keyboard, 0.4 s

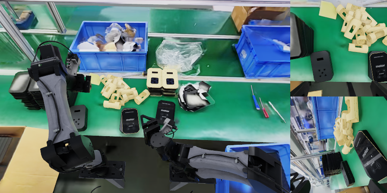R -7 710 320, -47 29 83, 11 96 -28, 84. L -287 567 429, 2 89 45, 100 0 -3, 92. Camera 846, -1 83 55, 100 1 0

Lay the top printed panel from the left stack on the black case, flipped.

R> s1
